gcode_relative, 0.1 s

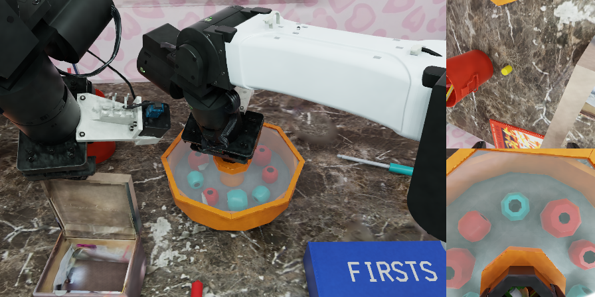R 371 -20 123, 39 -18 -90, -40 -92 0, 39. L 285 174 216, 42 3 -91, -90 -6 -42, 55. Camera -56 19 543, 71 -4 -70, -6 -100 0

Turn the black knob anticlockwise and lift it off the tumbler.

T1 G91 G1 X-0.9 Y1.2 Z0.1 A-0.3 B-0.1 C6.1 S27.2
T2 G91 G1 X0.0 Y0.0 Z0.0 A0.0 B0.0 C0.0 S56.0
